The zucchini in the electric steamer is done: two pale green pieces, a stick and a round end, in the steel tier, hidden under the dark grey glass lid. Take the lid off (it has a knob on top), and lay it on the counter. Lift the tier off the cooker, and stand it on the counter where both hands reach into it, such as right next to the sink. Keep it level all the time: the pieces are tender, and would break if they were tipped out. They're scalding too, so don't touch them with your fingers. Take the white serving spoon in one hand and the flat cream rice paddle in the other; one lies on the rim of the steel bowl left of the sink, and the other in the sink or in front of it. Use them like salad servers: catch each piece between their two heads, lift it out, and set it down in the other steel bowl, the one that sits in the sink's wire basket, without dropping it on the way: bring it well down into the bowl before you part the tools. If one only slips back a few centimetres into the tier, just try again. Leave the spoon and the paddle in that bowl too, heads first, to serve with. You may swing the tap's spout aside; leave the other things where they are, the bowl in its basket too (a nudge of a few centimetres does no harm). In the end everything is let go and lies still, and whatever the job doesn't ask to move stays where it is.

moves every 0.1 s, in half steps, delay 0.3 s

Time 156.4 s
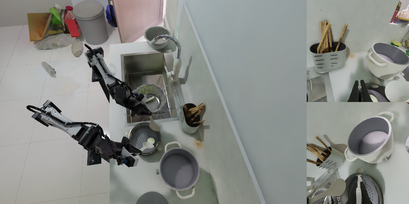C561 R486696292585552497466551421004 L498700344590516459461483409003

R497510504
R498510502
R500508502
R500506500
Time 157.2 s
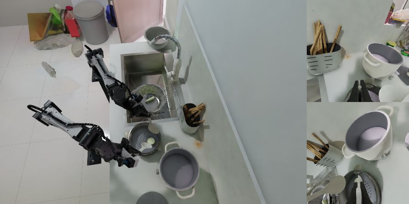C561 R485698292584554499466551421004 L497699341588515455458482411003

hold
R500504500 L502506502
R500510500 L502512502
R500514500 L500516502
R500510498 L499520504
R503504496497502496497 L499522506
R503500496495502493497 L497526506
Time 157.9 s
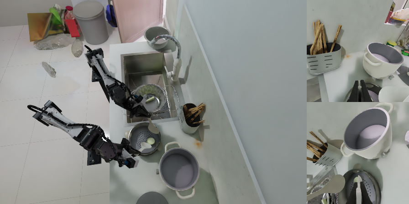C561 R485701292583556499465551422004 L497700341588516456458483411003

R503498494495502491497 L497532508
R505492495493502489497 L497536508
R505486493494502487497 L497534508
R505484493492502487497 L497532508
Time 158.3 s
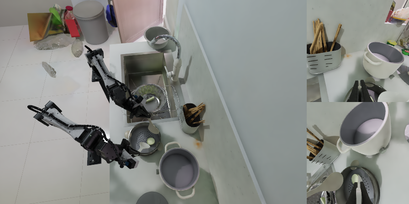C561 R484706293581559501463551423004 L497701341588516456458483411003

R505484493492502487497 L497530508
R505486493492500487497 L497528508
R507486491492502487497 L497530508
R507486491492500487497 L497530508
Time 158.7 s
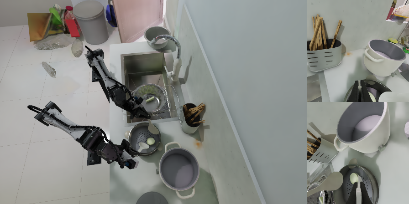C561 R483709293580560501462551423004 L497705341588517456458483411003

R509484493492500487497 L497530508
R509484493492500487497 L497530506
R509486493492500487497 L497532506
R509486493492500487497 L497532506
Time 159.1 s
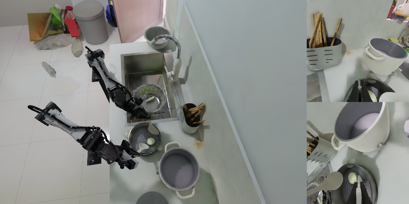C561 R482711293580560501462551423004 L497707342588516456458483411003

R511486493492500487497 L497532508
R511484493492500485497 L497530508
R511484493492500485497 L497530508
R511486493492500487497 L497530508
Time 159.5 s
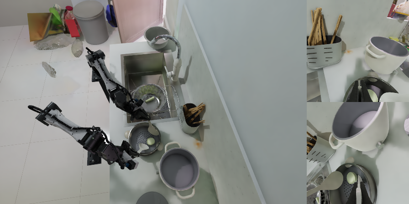C561 R482714293580560501462551423004 L497710342588516456458483411003

R507492493493502489497 L497530508
R505496493493502491497 L497532508
R500500500500500500497 L500500500500500500498
R500500500500500500497 L500500500
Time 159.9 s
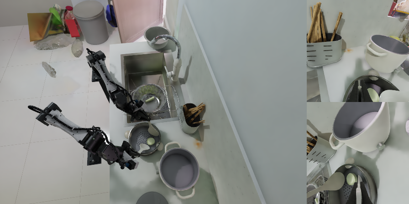C561 R483715293582558501464552423004 L497713342588516456458483411003

hold
hold
hold
R504500497
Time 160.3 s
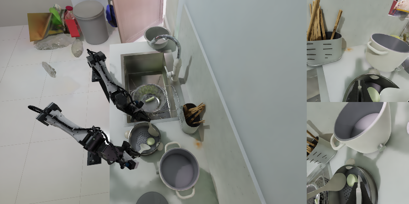C561 R483715293583556501465552422004 L497715341588517456458483411003

R509500495 L502498498
R513500492 L502498498
R517494490 L503498496
R520494488 L503502496
R516492488 L502504498
R513490490 L502508498
R510490489494502499497 L502508498
R508490489494504499497 L502508500
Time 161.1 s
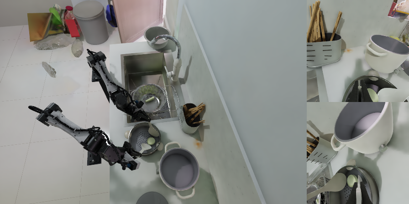C561 R485715293583556503466554423004 L497714341588516456458483411003

R508490489494504499497 L500506500
R508490489494504499497
R506492489494504499497
R505492491494504499497
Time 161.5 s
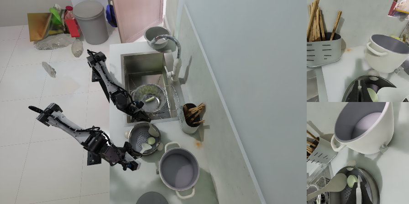C561 R486715293583556503466554423004 L497714341588516456458483411003

R503494492
R503494492
R501496494
R501496496
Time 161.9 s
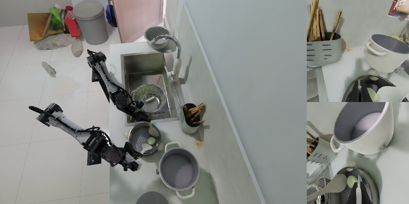C561 R486715293582557503465554423004 L497714341588516456458483411003

hold
hold
hold
hold
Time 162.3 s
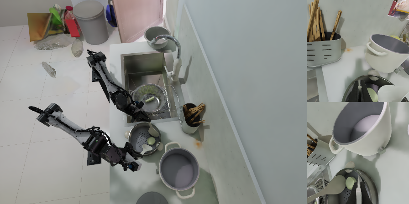C561 R486715292582557501464553423004 L497714341588516456458483411003

hold
R501500504
R503500506502498498497
R507502511504498497497
R510504515508498497497
R513508522511498495497
R515510526515500494497
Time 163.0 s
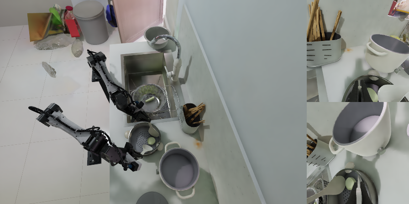C561 R487715292582557500464552422004 L497714341588516456458483411003

R513516526519500492497
R509520525521500493497
R507522521525500491497
R505524523527498492497
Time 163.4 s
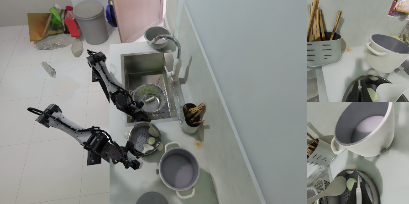C561 R488715293583556501465552422004 L497714341588516456458483411003

R503526521529498492497
R499528520529496492497
R497532520533494492497
R495534524535492493497
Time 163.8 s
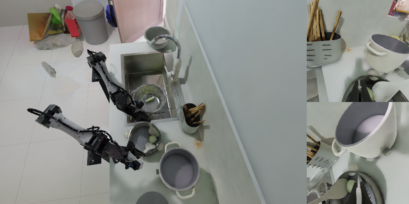C561 R490716294585553501465557425004 L497714341588516456458483411003

R493536525535492493497
R492536527535490493497 L497500496
R490536527535490493497 L497500494
R490538529537488495497 L495500493
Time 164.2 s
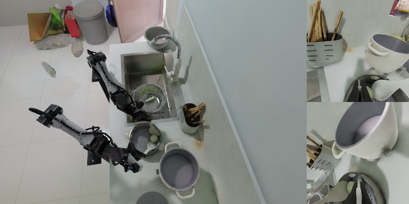C561 R490718293587549502467562429004 L498714341589516457459485410003

R490536531535488495497 L495500493
R489536535535488497497 L493500491
R489534537535486497497 L493500491
R489534539533486498497 L493500491
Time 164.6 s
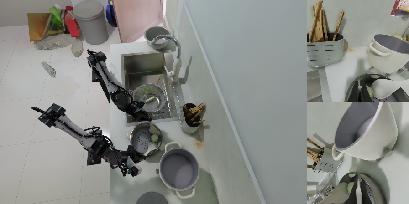C561 R490720291590544504469568434004 L498714342589516458460485410003

R487530541530486500497 L491498489496504501498
R486528545528484502497 L493500491
R486528545528484504497 L493498491
R486526545528484504497 L493496491
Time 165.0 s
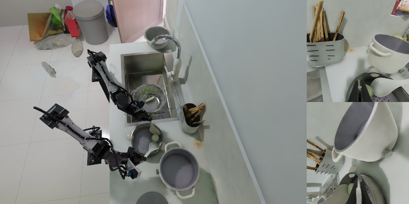C561 R491722290591541505471572437004 L498715342589516458460485409003

R484526544528484504497 L493492491
R484526544528484504497 L493488491
R486526545527484506497 L493482491
R488522547524482505497 L493478491
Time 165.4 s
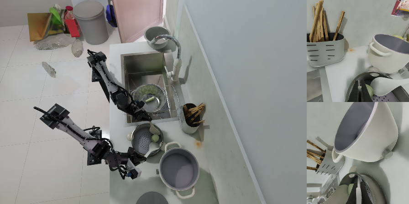C561 R491722289592540504471572437004 L498715342589517458460485409004

R491518549522480505497 L493474491
R491516551520480505497 L493470491
R493516554520480505497 L493468491
R495514556520480505497 L493466491
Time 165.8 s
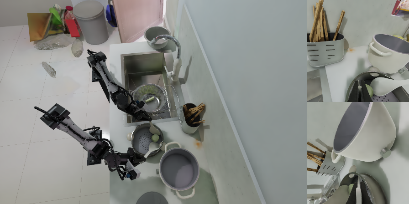C561 R490723289592539504471574440004 L498715342589517458460485409003

R495512556520480505497 L493466491
R496510558520480505497 L493464491
R494502560522480505497 L491458491
R490492561522478503497 L491452491496504499498
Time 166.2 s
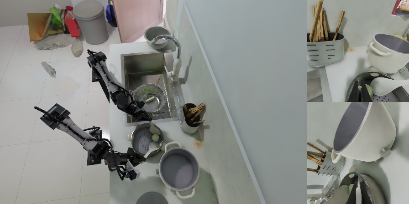C561 R490723289592539504470575440004 L498715342589517458460485409003

R484486556526478501497 L489442489496506499498
R483478554529478498497 L487434488494506499498
R484472548533476496497 L485424488494506499498
R486466543533476492497 L483412488492506499498
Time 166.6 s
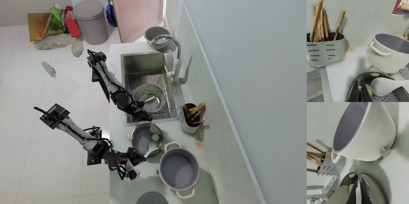C561 R490723290592540503469575441004 L499715342589518459461486409003

R489458539534476488497 L481402487492506497498
R491450537532476484497 L479392489490506497498
R492446533530476484497 L477380489487506494498
R492442529527476481497 L476370487485506494498
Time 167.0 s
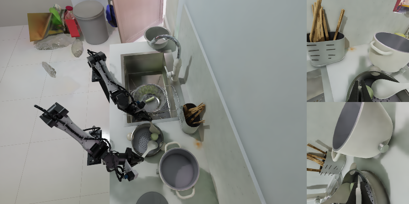C561 R487723289591541506468579447004 L499714342589520459461487409003

R495442526525478481497 L476362487483506492498
R497444522519480480497 L477356489481504489498
R501448522512482483497 L481356491478504487498
R502452512506486485497 L490356503480498485498
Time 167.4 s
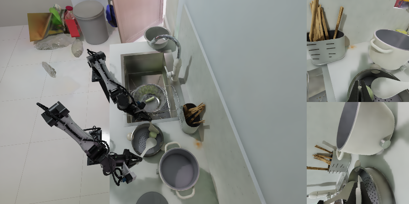C561 R485722289592537512471585457004 L498714341588525460461490409003

R501456504502490486497 L507362523484492486498
R502458500502490486497 L507360523486492486498
R502458500502490484497 L505358523486492484498
R502464500502490484497 L505360523486492484498
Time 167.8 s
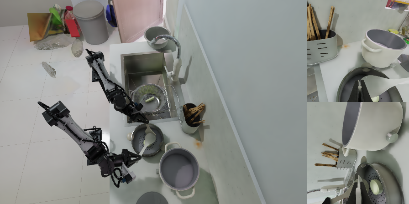C561 R485720291592533519475590464004 L494711337585525454456486411003

R502470498500490484497 L505362523486492484498
R504472501498490486497 L505368525486492484498
R504472503496490487497 L505372525486492484498
R503472504494492487497 L503374525486492484498
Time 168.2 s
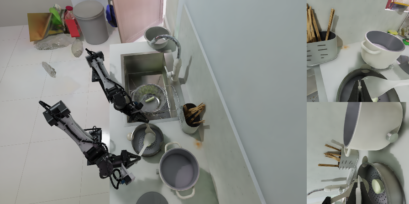C561 R484719290593531520476592467004 L494709337585526454457486411003

R503472504494492487497 L503376525486492484498
R503472504494492487497 L505376525486492484498
R503474504493492489497 L503376525486492484498
R501478504495494491497 L505382523486492484498
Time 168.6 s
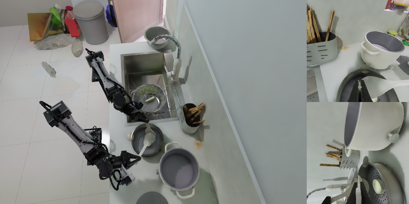C561 R484719290593530521478592468004 L494708337585526454457486411003

R502484502497496494497 L504400519488494486498
R502488500 L504430513489496489498
R502492500 L505460507491498493498
R500496500 L504482501492498497498
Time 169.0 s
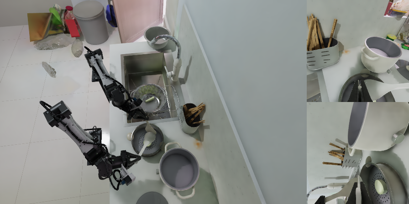C561 R484717291594526523482593467004 L494699338587522455458486411003

L504490499492500497498
L505508505
R501500494 L509528509508496503498
R501500494 L511540511511496506498
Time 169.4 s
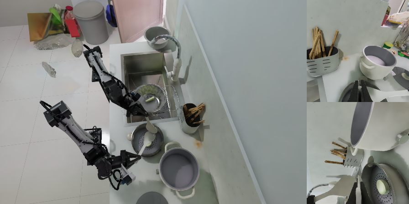C561 R484716291594524525485593467004 L494690338588515454457482412003

R501498494 L511542511513496506498
R503498492496504501497 L511540511513496506498
R503498492494504499497 L507540509511496506498
R503496492494504499497 L505538507511496506498
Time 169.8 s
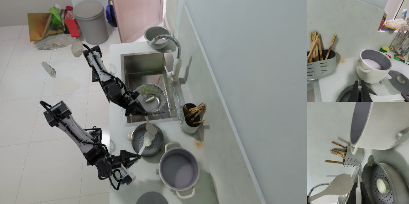C561 R484716292593525526484593468004 L493687338587512453456479413003

R503496494 L505536507510496503498
R503496496 L505530505510498503498
R502496498 L505524505508498503498
L506516503
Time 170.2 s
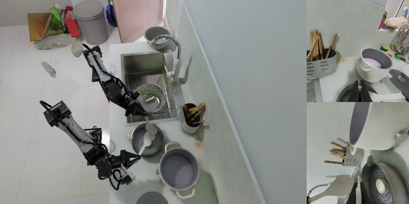C561 R484717291594526524483593467004 L493689338587514453456480412003

L506510501
L504508499
L502506498
L502506498
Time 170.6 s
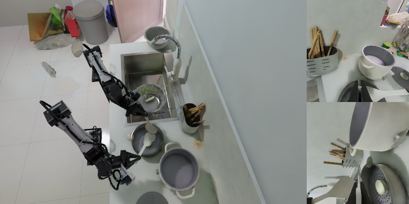C561 R484716291594526523483592466004 L493691339587516454457482412003

R498494500498498500497 L500506498500498498498
R498492498494498501497 L500508500
R496484497487498504497 L496510499498496498498
R492484497485500508497 L494512499496496497498
R490486499480500512497 L490514499495496495498
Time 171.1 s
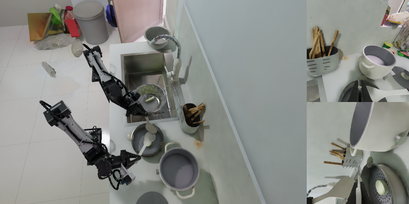C561 R484715291594526523484592465004 L494691339588517455457483411003

R488490498480498515497 L490512497493494495498
R490496499477498519497 L487508494493494493498
R492496499477496521497 L481504489491494493498
R492498501475494523497 L476512487493494493498
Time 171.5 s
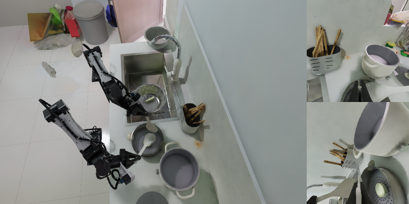C561 R485709289594527521485587454004 L494694340589517458460484410003

R492498501473494525497 L474518486495494495498
R494500503471494524497 L476522487495494495498
R493504505471494524497 L479524487495494495498
R495508505471494524497 L479526489495492495498
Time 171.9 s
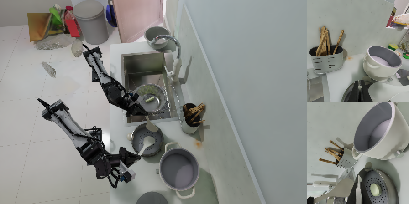C561 R485703288592535518481578440004 L493694341591514461463483408003

R495510505471494524497 L479528489495492495498
R497510504471496524497 L477526489495492495498
R497512504473496525497 L477524489495494495498
R498518502475498523497 L479520489495494495498
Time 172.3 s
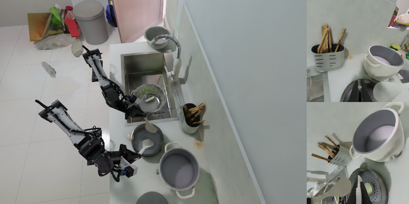C561 R486699289589544514479564426004 L491697341593513465467484407003

R498522500479498521497 L479518489495496495498
R497534496485500518497 L483520490495498495498
R495538493492502515497 L485524490
R495546493498502512497 L487532490
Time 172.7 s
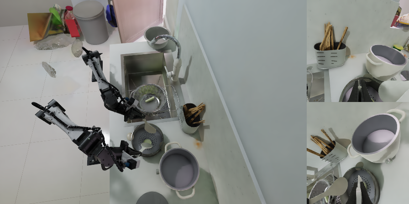C561 R486696291585551509479550416004 L489700340594511469471484406003

R497554496503502510497 L487538490
R496566497505502511497 L485544488
R498574498505502509497 L485546488
R500560498503502506497 L485534488
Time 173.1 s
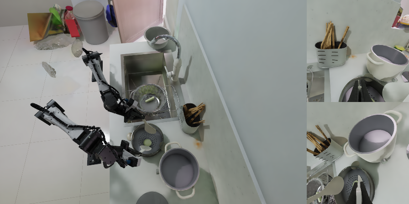C561 R486697291584555506478543413004 L489702340595510470472483405003

R503550496 L485530488
R504544497 L485526488
R503546496 L485526488
R502542498 L485524488
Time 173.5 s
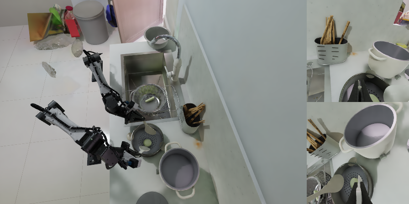C561 R485703291582557506476544413004 L489708341595510470472484405003

R502540498 L485526490
R502542498 L485524490
R500546498 L485526490
R500544498 L485526488
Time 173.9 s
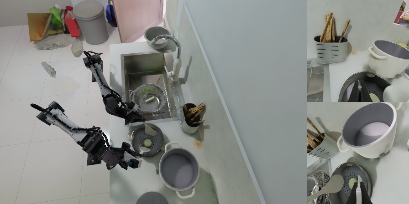C561 R486706291582557506476544413004 L489711340595510470472483405003

R500540498 L485526488
R500536498 L485520488
R500534498 L485514490
R498534500 L485512490
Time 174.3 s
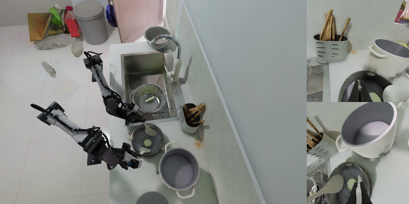C561 R486708291582557506476543413004 L489713340595510470472483405003

R498532500503500504497 L485510490
R498534500503500504497 L487510490
R498532500503500504497 L491508493
R498528500503500504497 L496504497
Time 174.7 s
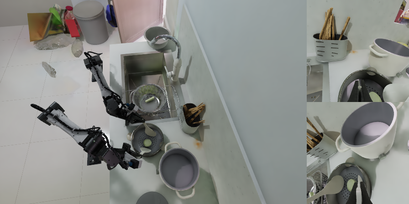C561 R486708291582556506477543413004 L489714340595509470472483406003

R500516498
R500506498
hold
hold
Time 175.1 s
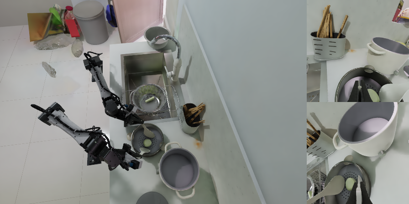C561 R486712291581558506476544413004 L487715339595509469471482406003

hold
hold
hold
hold
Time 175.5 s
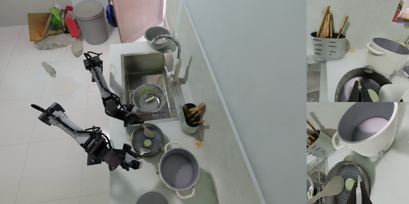C561 R486713291581558506476543413004 L487715339595509469471482406003

R499504504 L502502502
R501504506504500501497 L502504502
R501506508 L502504500
R501508508508502501497 L502502500
R500510512510502499497
R502512514512502500497
R502512518512500502497
R501512522514500502497
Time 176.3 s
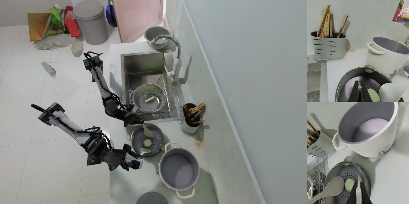C561 R486713291582557506476544413004 L487716339595509469471482406003

R499514524514500502497
R499514522516500502497
R497514522514500502497
R497514522514500504497
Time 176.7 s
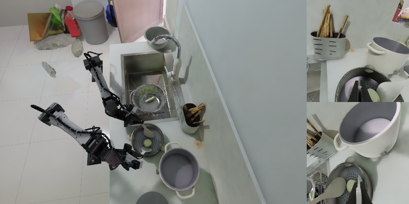C561 R487713292583555508477546414004 L487716339595509469471482406003

R497512522512500504497
R495512520512500504497
R494510515510500503497
R494510513509500505497
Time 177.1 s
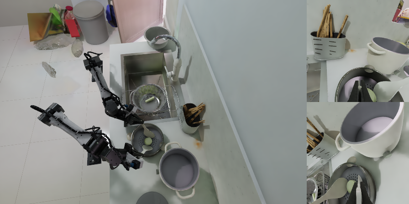C561 R488714293584554509478549416004 L487716339595509469471482406003

R494508513507500505497
R494508511507500505497
R492508511507500505497
R493508509505500505497
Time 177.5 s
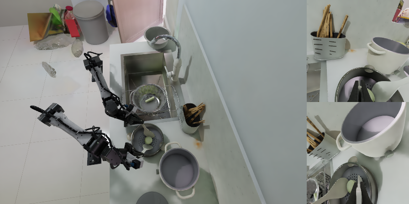C561 R488714294584553510478551417004 L487716339595509469471482406003

R493508509505500505497
R493506507505500505497
R495506505
R495506505
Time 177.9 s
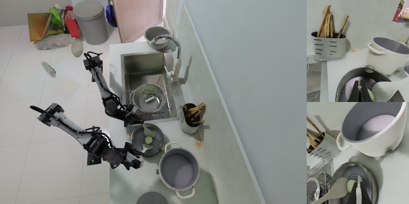C561 R488715294584553510478551417004 L487716339595509469471483406003

R497504504
R497504504 L498502498
R498504502 L496502497
R498504502 L498500498
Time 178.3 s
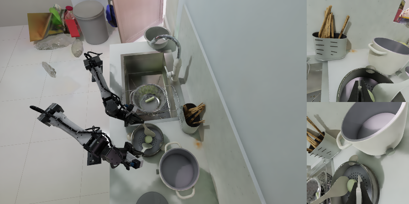C561 R487715295583554511477552418004 L487716340595508470472483406003

R498504502 L498502498
R498504502
R498502502 L498502498
L498500498
L498500498
L498500498
L498500498
L498502498
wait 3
R500500500
R500502500
R498502498504500499497
R497504496506500497497
R497508494510500497497
R497510492513498496497
R499512492513498494497
R501514492513498494497
R503514494513496492497
